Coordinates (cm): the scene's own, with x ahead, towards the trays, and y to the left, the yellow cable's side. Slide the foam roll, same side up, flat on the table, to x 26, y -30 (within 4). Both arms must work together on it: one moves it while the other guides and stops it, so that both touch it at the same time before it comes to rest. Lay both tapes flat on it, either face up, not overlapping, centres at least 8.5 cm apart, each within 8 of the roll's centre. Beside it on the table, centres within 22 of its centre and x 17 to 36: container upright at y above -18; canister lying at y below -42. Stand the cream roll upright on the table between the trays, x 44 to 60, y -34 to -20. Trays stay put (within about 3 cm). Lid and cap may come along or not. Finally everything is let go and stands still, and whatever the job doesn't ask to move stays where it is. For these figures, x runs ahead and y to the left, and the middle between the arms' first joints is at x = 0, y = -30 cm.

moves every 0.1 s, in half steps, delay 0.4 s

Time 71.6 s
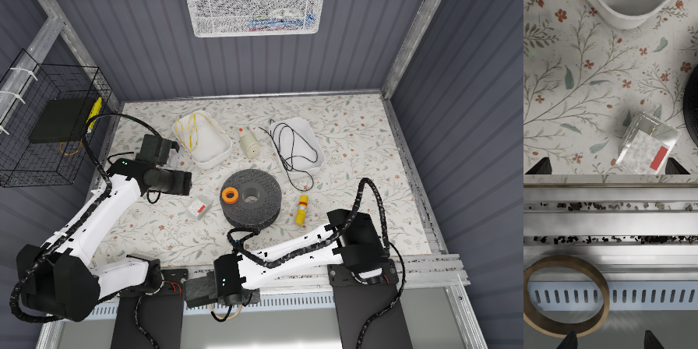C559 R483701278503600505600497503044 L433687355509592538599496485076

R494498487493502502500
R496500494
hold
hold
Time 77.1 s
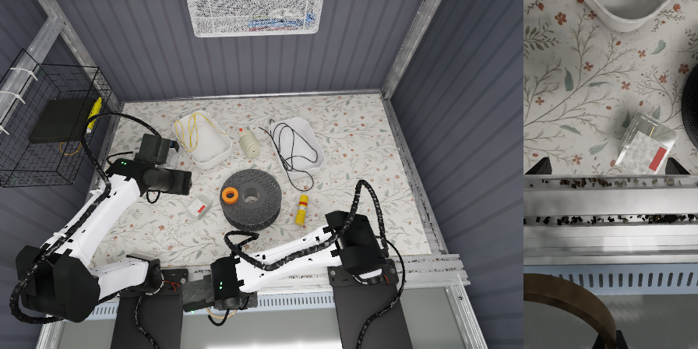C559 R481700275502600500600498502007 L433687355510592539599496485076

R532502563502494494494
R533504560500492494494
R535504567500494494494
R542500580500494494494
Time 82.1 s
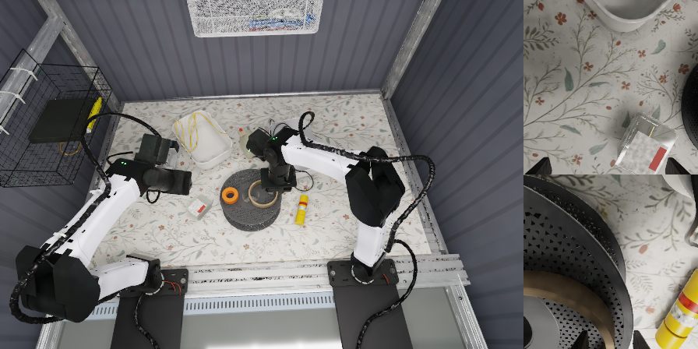C559 R509700352501600500600499503029 L433687355510592539599496485076

R501480498
R501458498
R521428501501498503500
R538402506505496504500
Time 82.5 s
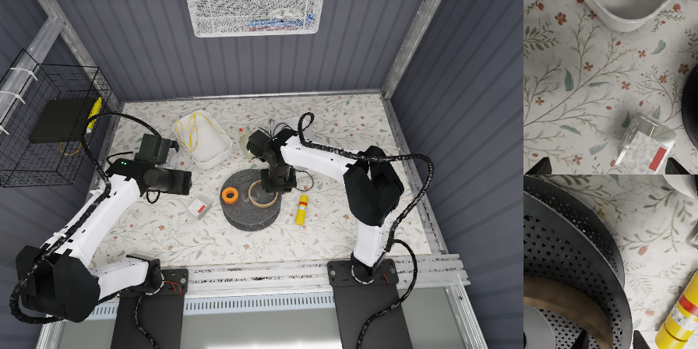C559 R509701352502600500600498503029 L433687355510592539599496485076

R567412504506494507500
R581424501510494508500
R582446499508492507500
R586470494507492503500
R584482498507492503500
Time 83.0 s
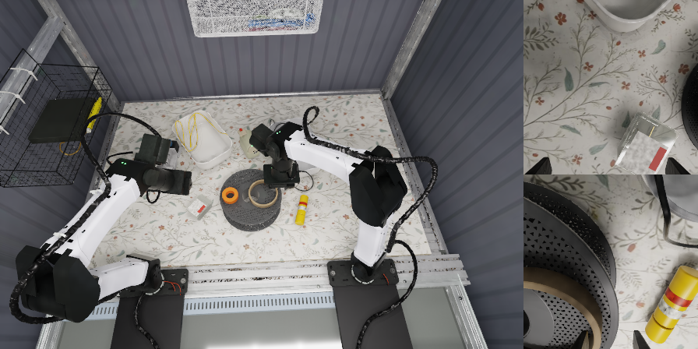C559 R512695354502600500600498502029 L433687355510592539599496485076

R577482499509492504500
R570478507513492505500
R557478509513492505500
R548482508513494505500
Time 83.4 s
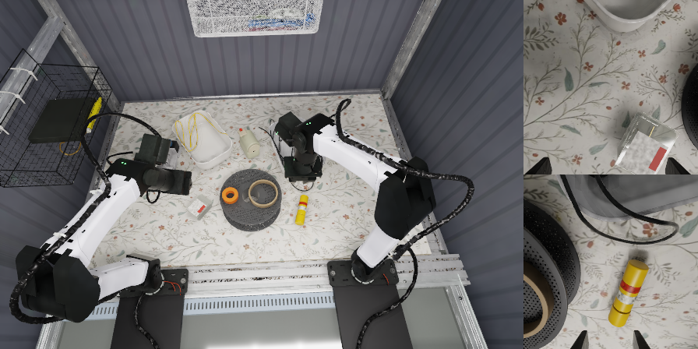C559 R524687355499600504600501502029 L433687355510592539599496485076

R540484507511494504500
R532484506511494504500
R525484507511496504500
R518486505509496504500
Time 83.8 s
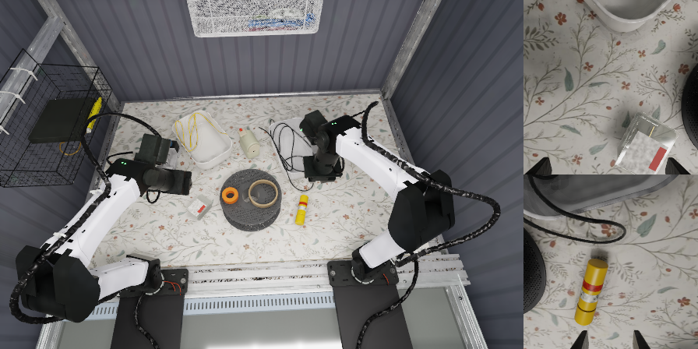C559 R538687355499600506600501502029 L433687355510592539599496485076

R515486506509498504500
R513486505509498504500
R513486505509498504500
R513486505509498504500
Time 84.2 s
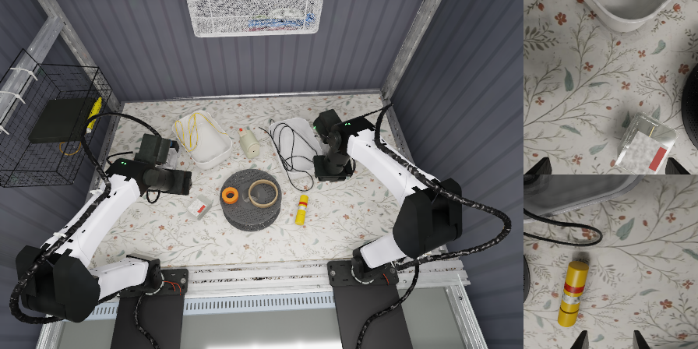C559 R545686355498600508600502502029 L433687355510592539599496485076

R509486504507498503500
R503486503507498503500
R499486502507498503500
R497486501507498503500
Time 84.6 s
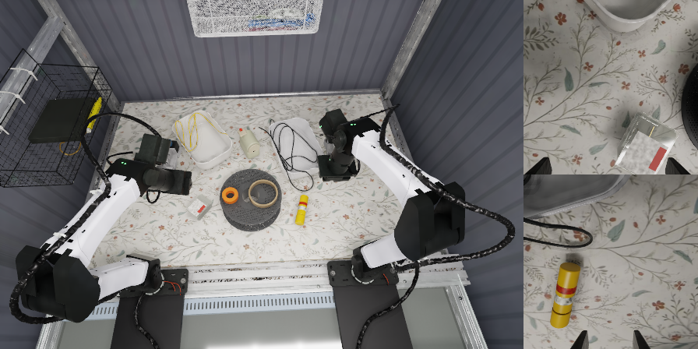C559 R548686356498600510600502502029 L433687355510592539599496485076

R497486501507498503500
R497486503507498503500
R497488503507498503500
R497488501507500503500
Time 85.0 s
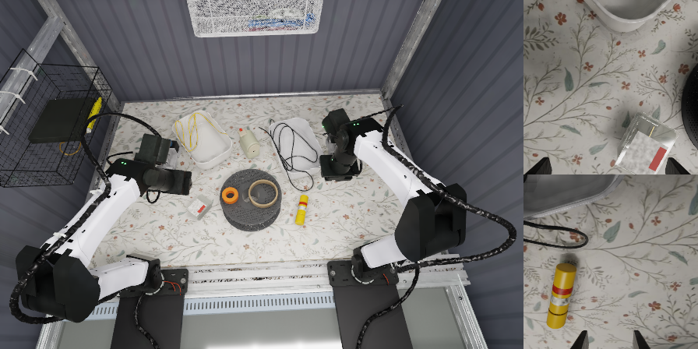C559 R549686356498599510600502502029 L433687355510592539599496485076

R497488501507500503500
R497486503507500503500
R497486503507500503500
R497486503507500503500
R497486503507500503500
R497486503507500503500
R497486503507500503500
R499488504506500502500
R499492504
R499498504
R497498503
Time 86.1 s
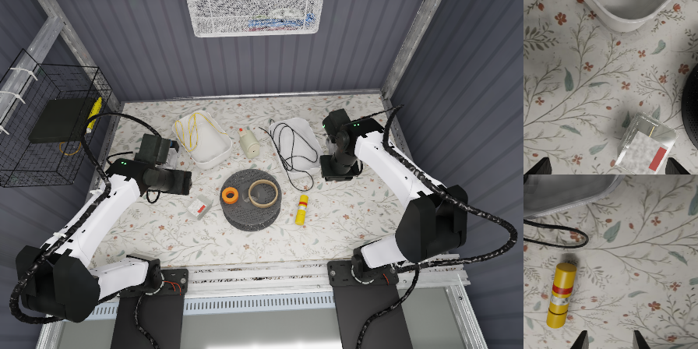C559 R549685356498599511600502503029 L433687355510592539599496485076

R497498503
R499498504
R499498504
R499498504
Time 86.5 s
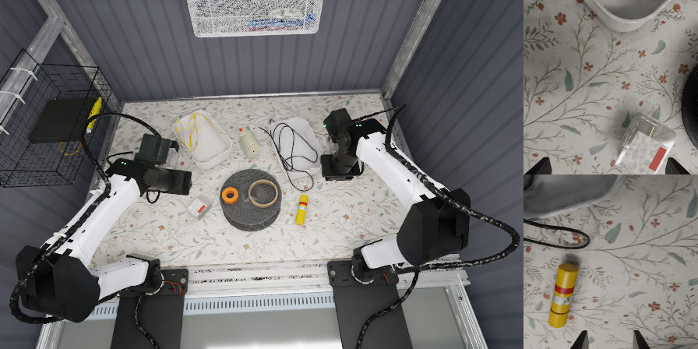C559 R549684356497599513600502503029 L433687355510592539599496485076

R499498504
R497498503
R497498503
R497498503
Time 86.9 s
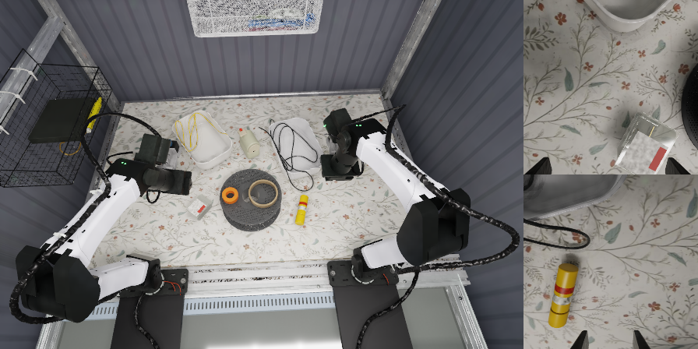C559 R549684356497599513600502503029 L433687355510592539599496485076

R499498504
hold
R499498504
hold
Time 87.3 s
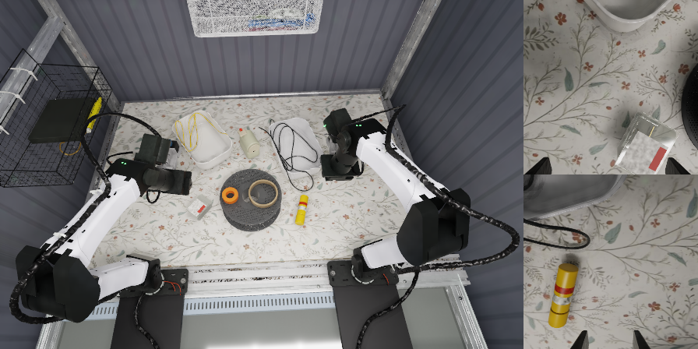C559 R549684356497599513600502503029 L433687355510592539599496485076

R499498504
R499498504
hold
